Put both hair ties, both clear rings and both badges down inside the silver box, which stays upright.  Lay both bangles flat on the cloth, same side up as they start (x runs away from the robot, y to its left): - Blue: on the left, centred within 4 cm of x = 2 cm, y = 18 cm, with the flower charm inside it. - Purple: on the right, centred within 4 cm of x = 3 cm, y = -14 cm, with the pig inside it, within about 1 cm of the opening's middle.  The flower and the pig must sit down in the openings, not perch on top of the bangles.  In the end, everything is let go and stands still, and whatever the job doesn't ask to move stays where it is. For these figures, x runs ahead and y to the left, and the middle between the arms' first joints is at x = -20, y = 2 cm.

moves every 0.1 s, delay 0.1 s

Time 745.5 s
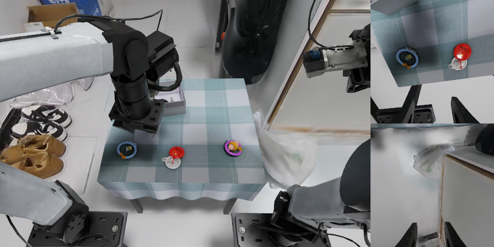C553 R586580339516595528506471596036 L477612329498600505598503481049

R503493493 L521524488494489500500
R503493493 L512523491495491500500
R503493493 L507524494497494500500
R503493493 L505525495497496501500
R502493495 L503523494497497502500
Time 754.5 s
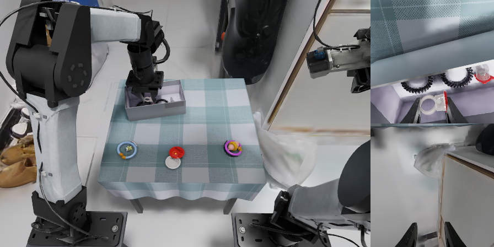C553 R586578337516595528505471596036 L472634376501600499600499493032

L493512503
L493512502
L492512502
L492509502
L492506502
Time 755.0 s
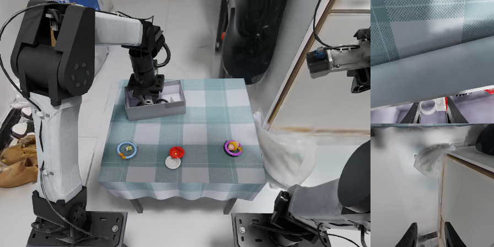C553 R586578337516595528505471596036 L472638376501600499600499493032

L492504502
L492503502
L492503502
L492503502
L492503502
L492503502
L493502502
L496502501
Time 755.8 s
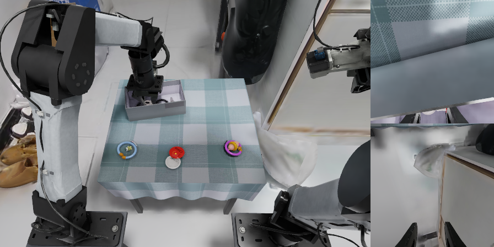C553 R586578337516595528505471596036 L471638376500600498600500492032

L498501501
hold
L499500500500500500516
L499500500500500500516
L499500500500500500509
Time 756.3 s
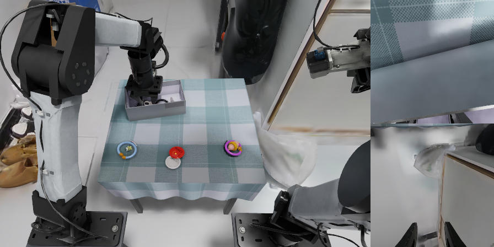C553 R586578337516595528505471596036 L470639376499600498600500492042

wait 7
L502488505502500499500
L503477510505500499500
L504458510505500499500
L504439511505500498500
L512436499507501498500
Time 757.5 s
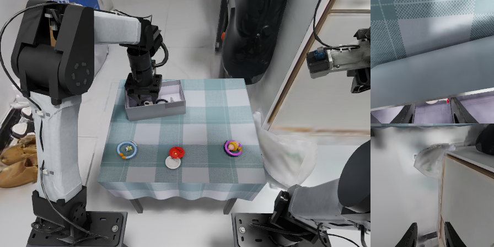C553 R586578337516595528505471596036 L469635376498600495600501492046

L520440486508502497500
L524455473507502498506
L528473465505503498506
L524487461
L522492462501500499500
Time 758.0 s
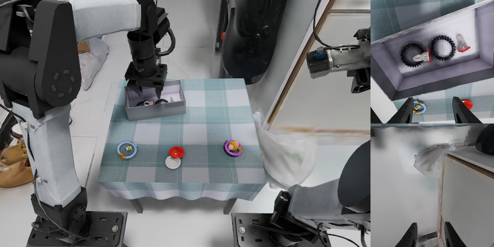C553 R586578337516595528505471596036 L475622367499600499599501487051

L523491463502500499500
L523489465503500498500
L523489465503500498506
L523490464503499498506
L523491465502499498500
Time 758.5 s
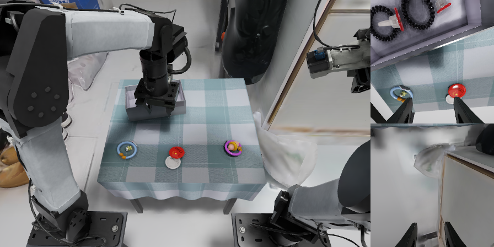C553 R586578337516595528505471596036 L483623351498600497598502482055

L523493464502499498500
L522495465502499498500
L520496466502499498500
L515494477502498497500
L510500487503497497500
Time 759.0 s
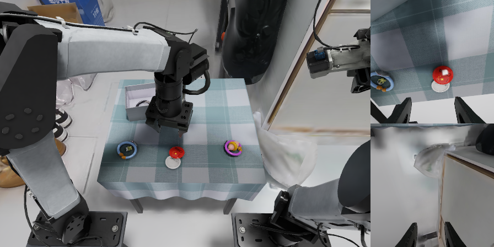C553 R586578337516595528505471596036 L491625337496600496597503478056

L507505493503497497500
L505507493502497498500
L505505494501498498500
L505504495
L505504495
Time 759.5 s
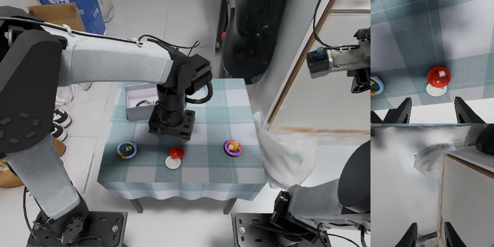C553 R586578337516595528505471596036 L492629335498600498598502479056

L505504494
L505505494
L505506494
L504505495
L504503495
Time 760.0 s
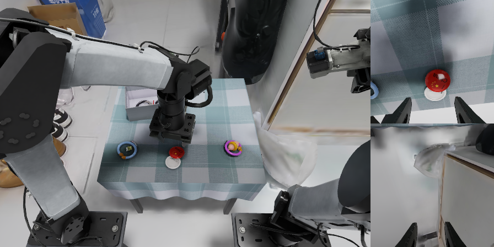C553 R586578337516595528505471596036 L493632335499600499598501479057

L504501495
L504500496
L504500496
L504500496
L504500496
L504500496
L503500497
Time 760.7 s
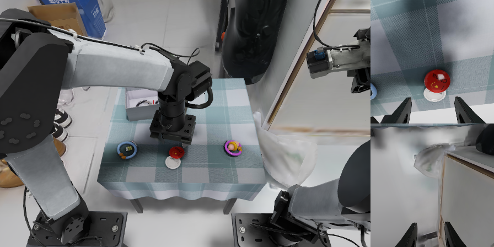C553 R586578337516595528505471596036 L493632334499600499598501480057

L502500498
L501500498
L501500498
L501500498
L502499499
L502499499
hold
L502508499
L502515499
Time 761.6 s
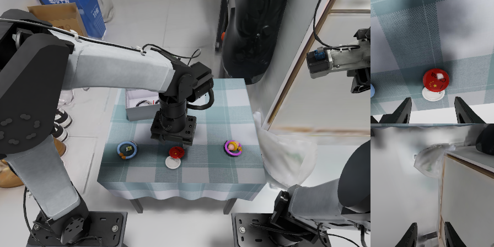C553 R586578337516595528505471596036 L493633334499600499598501480057

L500519498
L499517497
L500513498
L500511498
L500510498
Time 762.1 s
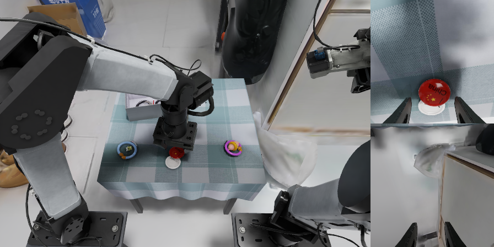C553 R586578337516595528505471596036 L494639334499600499598501480057

L500509498
L500509498
L500508499
L500506499
L500503499
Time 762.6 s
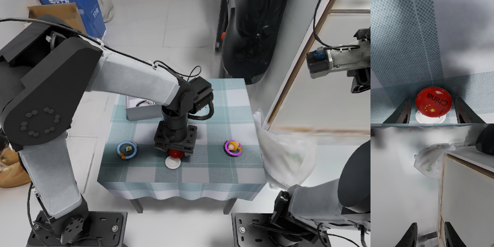C553 R586578337516595528505471596036 L494643333499600499598501480057

hold
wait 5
L500501499500500500495
L500501499500500500495
L499501499500500500492
L499501499500500501492
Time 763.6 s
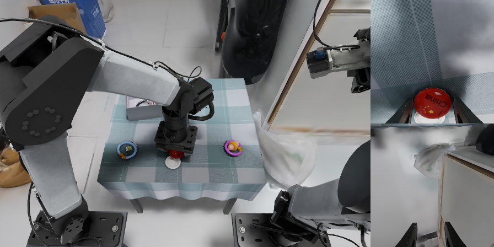C553 R586578337516595528505471596036 L495643333499600499598500480051

L498501498500500501492
L498501499500500501492
L497501499499500501492
L497501499499500501492
L498501499500500501495
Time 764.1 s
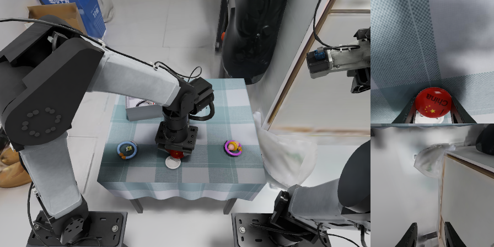C553 R586578337516595528505471596036 L495643333500600499598500480044

L498501499500500501506
L497501499
L497501499
L497501499
L497501499
L497501499
L497501499
L497501499
L498501499
L502489503501500499500
L506478507503500497500
L508459508504500496500
L511440511505500495500
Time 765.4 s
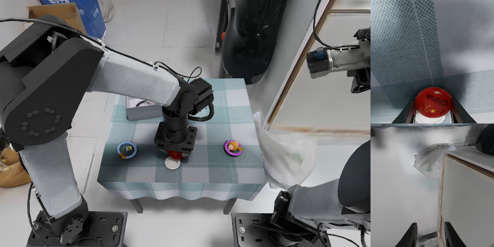C553 R586578337516595528505471596036 L493642332497600497598502480044

L511431528507500493500
L506434541507500493500
L497454548506501494500
L491470551505502495500
L489482547503503498500
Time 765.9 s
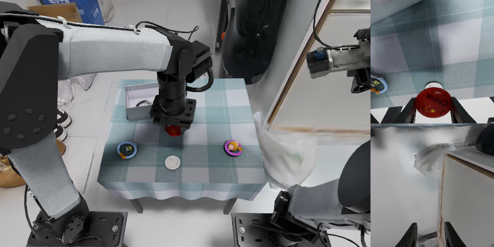C553 R586578337516595528505471596036 L493623341500600499599500483044

L488488545501504499500
L488488546501505499500
L488487546502505499500
L488487547502504499500
L487488547502504499500
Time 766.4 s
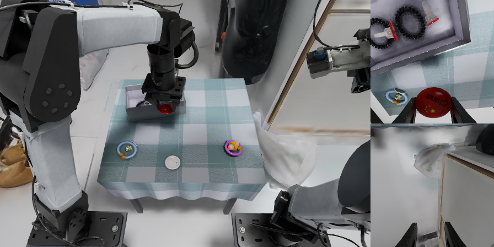C553 R586578337516595528505471596036 L487621358499600498599501484044

L486488547502504499500
L488500544502504499500
L491511540503504499500
L493517533502504499500
L497517526503503499500
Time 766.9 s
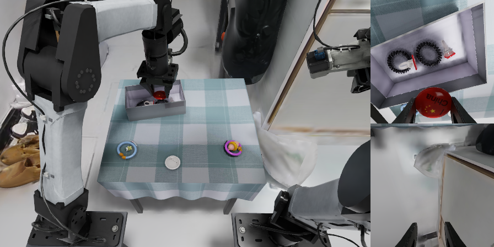C553 R586578337516595528505471596036 L481624372498600495598501483044

L499512521504503498500
L501509516504502498500
L499509512502502499500
L498511508
L497511507
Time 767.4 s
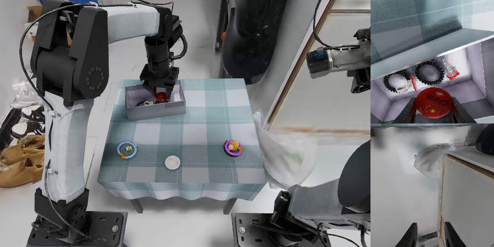C553 R586578337516595528505471596036 L482631377499600497598500481044

L497509506
L497509506
L497509506
L497509505
L496506505
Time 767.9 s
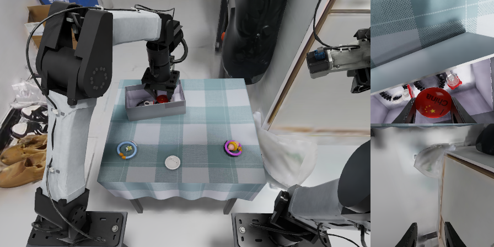C553 R586578337516595528505471596036 L482634378499600497598500481044

L496503505
L496501505
L496500505
L496500505
L497500505
L496500505
L496500505
L496500505
L497500505
L496500505
L497500505
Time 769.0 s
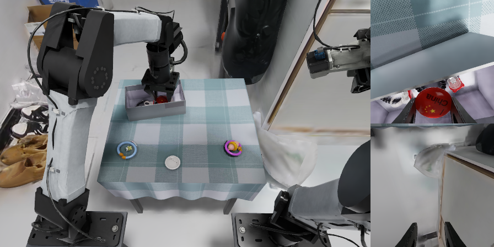C553 R586578337516595528505471596036 L482635378499600497598500481044

L498500504
L499500504
L499500504
L499500504
L499500504
L499500504
L499500504
L499499504
L499499504
L499499504
L499499504
L499499504
L499499504
L499499504501500500516
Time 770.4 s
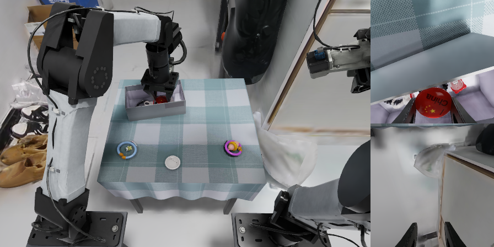C553 R586578337516595528505471596036 L482636378499600497598500480044

L500499503501500500516
L501498503502500500509
L501498503
L500498502
L500498501
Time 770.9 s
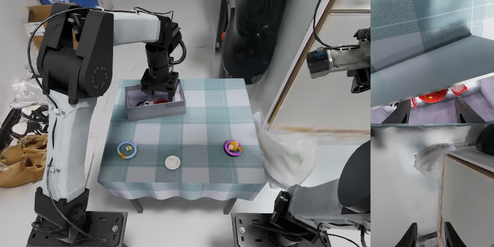C553 R586578337516595528505471596036 L482636379499600498598500480058

L500498501
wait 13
L502486505502500499500
L504474510505500498500
L505454507505500498500
L505440500504500498500
L507447486505500498500
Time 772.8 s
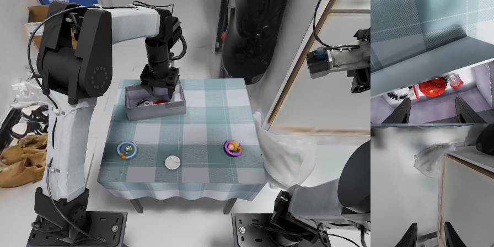C553 R586578337516595528505471596036 L481630379498600497598501480058

L509460476506500497500
L510475462503500499500
L510489455
L509495455499498500500
L508495455
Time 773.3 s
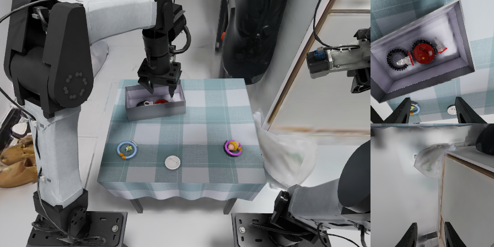C553 R586578337516595528505471596036 L484619367499600500598501478058

L508494456500497499500
L508494456500497499500
L508495455500497499500
L508496455500497499500
L508496455500497499500
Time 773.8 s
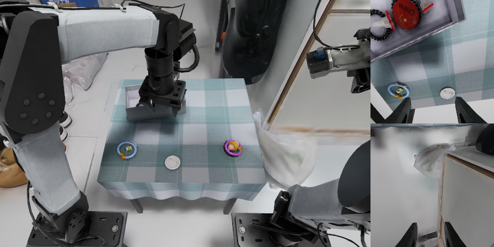C553 R586578337516595528505471596036 L487619349499600499597501477058

L508496456499496499500
L507503457499496500500
L507509458499496500500
L506512460499496500500
L503507473499495499500
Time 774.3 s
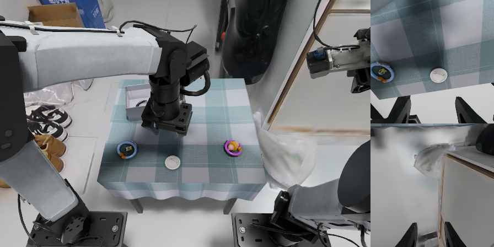C553 R586578337516595527505471596036 L490620331498600499597502477058

L501510486499495499500
L500515494500496499500
L499518493
L498517492
L498515493
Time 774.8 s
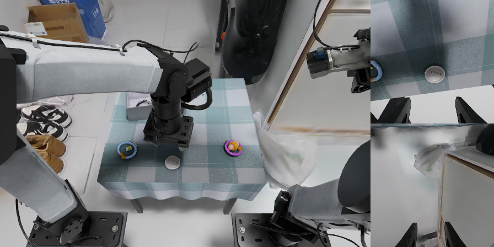C553 R586578337516595527505471596036 L491626328500600500598501480058

L498513493
L498513493497499501500
L499513494497499501500
L499514493497499502500
L498515493497499502500
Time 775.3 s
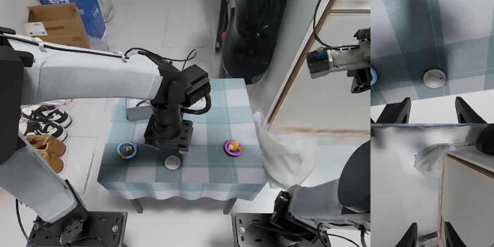C553 R586578337516595527505471596036 L491629328501600501598500480058

L498512493497499502500
L498509493497499502500
L498507493497499502500
L498507493497500502500
L499507494497500502500
L498507493497500502500
L499506494
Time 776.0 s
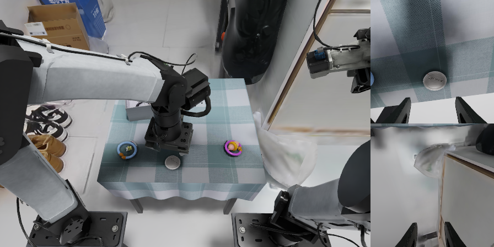C553 R586578337516595527505471596036 L491631327500600501598500480058

L499506494
L499505494
L499505494
L499505494
L499506494
L499505494
L499505494
L499504495
L498504495
L498504495
L498504495
L498504495
L498504495
L499504496
L500503497
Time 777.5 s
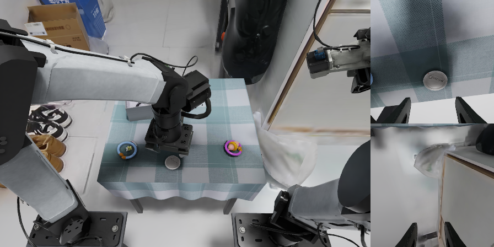C553 R586578337516595527505471596036 L491632327499600500598501480058

L500501498
hold
hold
L501509498
L501516497
L501520497
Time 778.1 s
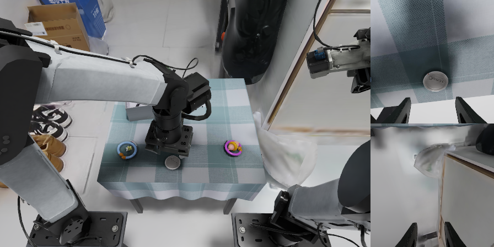C553 R586578337516595527505471596036 L491634326498600499598501480058

L500517497
L501513499
L502510499
L502509499
L501509499
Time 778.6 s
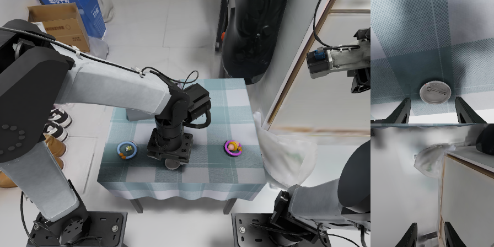C553 R586578337516595527505471596036 L491640325498600499598502480058

L501509499
L501508499
L501505500
L501503500
L502502500
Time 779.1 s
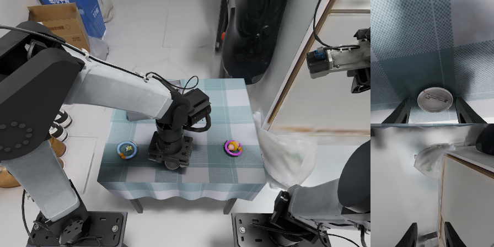C553 R586578337516595527505471596036 L491643325498600499598502480058

L502502500
L502502500
L501502500
L501502500
L502502500
L502502500500500499495
L501502500500500499495
L501501500500500499492
L500501500500500500492
L500501500500500500492
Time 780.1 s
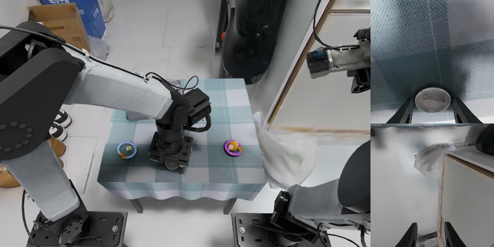C553 R586578337516595527505471596036 L492643325499600498598501480050

L500501501500500500492
L499501501500500500492
L499501501501500500492
L499501501501500500492
L499501501500500501495
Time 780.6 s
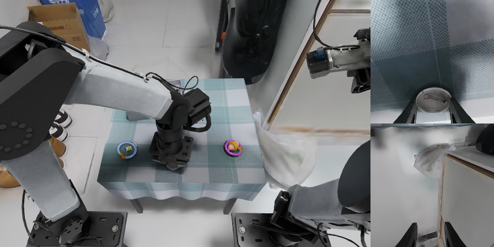C553 R586578337516595527505471596036 L492643325499600498598500480042

L499501501500500501495
L499501501501500500506
hold
hold
hold
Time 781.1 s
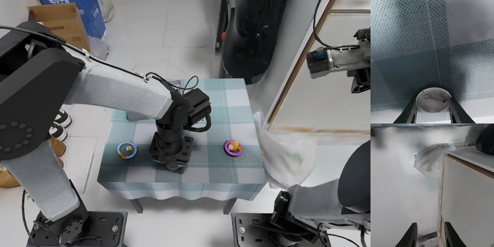C553 R586578337516595527505471596036 L492643325499600498598500480042

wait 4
L503489504502500498500
L507478507503500496500
L508459508503500496500
L512441511504500495500
L512435527507500492500
L507439539509500492500
L499458547508501494500
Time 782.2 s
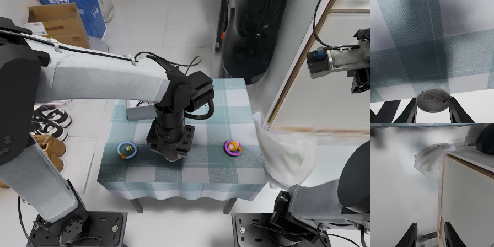C553 R586578337516595527505471596036 L492629326498600497598501481042

L495472551508502496500
L492483548508503498500
L490489547507504500500
L489491548506504500500
L489489550507504500500
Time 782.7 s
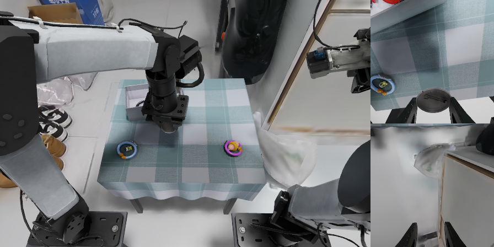C553 R586578337516595527505471596036 L489622343503600503599498483042

L488489550507504500500
L488489550507504501500
L488489549507503501500
L487490549507503501500
L486490550507503501500
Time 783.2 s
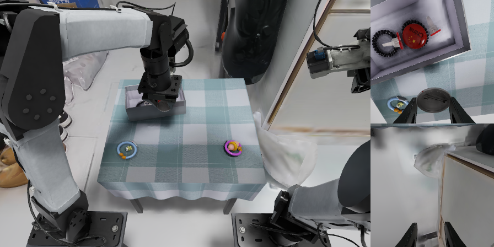C553 R586578337516595527505471596036 L485621360503600508598498483042

L486490549507503501500
L489503543506503501500
L491515536505503501500
L493521531504503501500
L494511522504502501500
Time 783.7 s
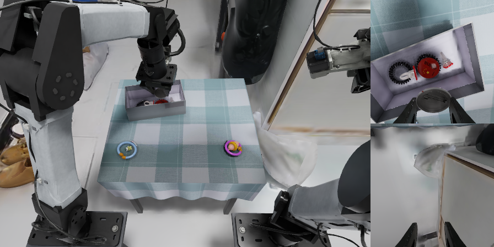C553 R586578337516595527505471596036 L482625375503599512598499482042

L495509517504502501500
L497509514504502501500
L496514511502501501500
L494517506
L493515505
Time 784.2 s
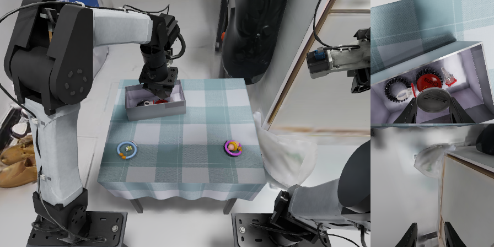C553 R586578337516595527505471596036 L483630379504599515598499481042

L493512505
L494510505
L494510505
L493511505
L493510505
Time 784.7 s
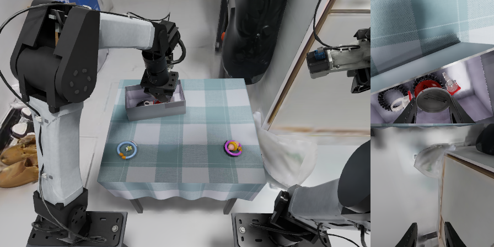C553 R586578337516595527505471596036 L483635380504599514598499481042

L493507504
L493504504
L493502505
L493502505
L493502505
L493502505
L493502505
L494502505
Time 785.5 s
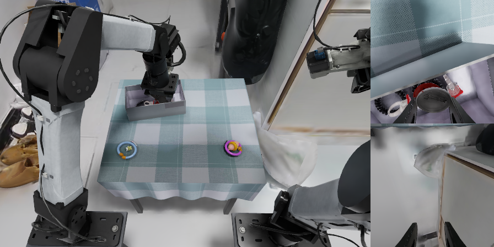C553 R586578337516595527505471596036 L483636380504599514598499481042

L494502504
L497501502
L498500502
L498500502
L498500502
L498500502
L498500502
L498500502
L498500502
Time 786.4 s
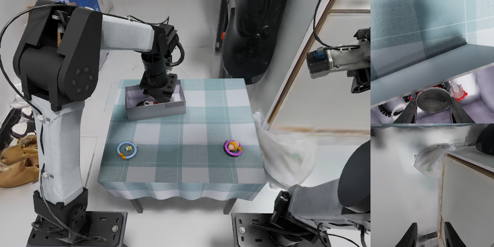C553 R586578337516595527505471596036 L482637380503599514598499480042

hold
hold
hold
L501500500501500500516
L501500500500500500516
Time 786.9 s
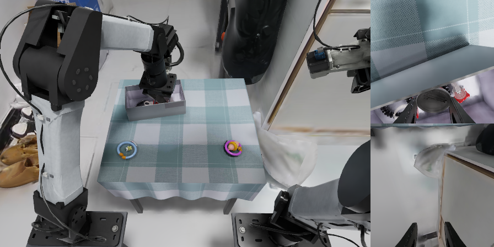C553 R586578337516595527505471596036 L481637381503599515598500480045

L500500499500500500509
hold
L500500498
L500500498
L500500498
